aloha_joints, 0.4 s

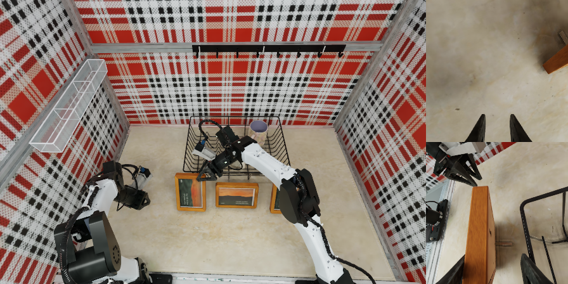R joints 36 139 125 -51 -53 -24, 362 127 140, -26 79 -55, 87 -5 -48, 57. L joints 21 86 53 -50 21 40, 272 345 82, 24 -29 -93, -38 -91 18, 28. Camera -91 42 887, 64 4 -77, 4 -100 -2
[0.365, 1.494, 0.929, -0.878, 0.365, 0.702, 0.30, 0.634, 2.423, 2.185, -0.884, -0.921, -0.410, 0.60]

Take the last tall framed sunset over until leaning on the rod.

[0.365, 1.494, 0.929, -0.875, 0.365, 0.702, 0.31, 0.533, 2.184, 2.072, -0.912, -1.006, -0.466, 0.61]
